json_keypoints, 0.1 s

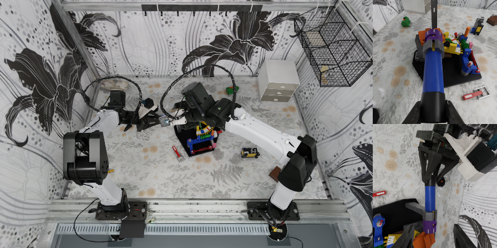R 311 80 250, 42 58 -70, 75 22 63, 50. L 355 175 149, 24 -84 -49, -96 -27 0, 28. Camera -125 39 903, 52 1 -86, 0 -100 -1
{"right": {"points": [260.7, 10.6, 334.1, 285.0, 72.5, 228.3, 336.9, 87.8, 272.0]}, "left": {"points": [326.9, 275.5, 208.2, 332.2, 168.5, 149.1, 378.1, 181.5, 148.9]}}

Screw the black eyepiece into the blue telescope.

{"right": {"points": [260.6, 10.4, 334.1, 284.7, 72.3, 228.2, 337.2, 87.7, 272.5]}, "left": {"points": [326.8, 275.3, 208.3, 323.7, 165.9, 149.1, 386.6, 183.9, 148.9]}}
